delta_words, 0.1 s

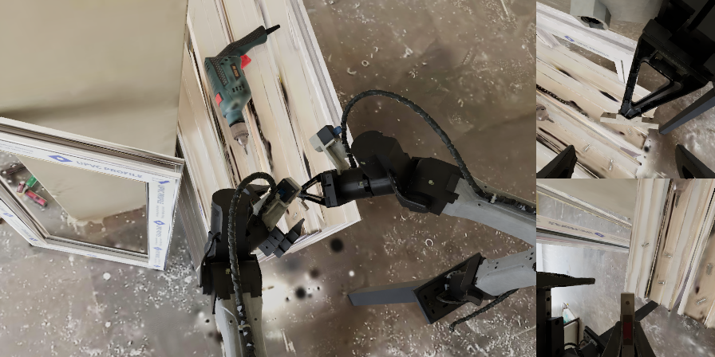R 253 831 231, -70 71 0, 67 66 35, 12. L 210 825 199, 67 48 57, 69 -13 -71, 87. Camera 1622, 21 94 29, 98 -22 0

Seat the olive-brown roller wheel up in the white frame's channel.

R right 6 up 3 away 13 tipaway 5 cw 1 tipright 8 close 12 L left 30 up 7 near 16 tipnear 6 ccw 7 tipleft 2 open 1
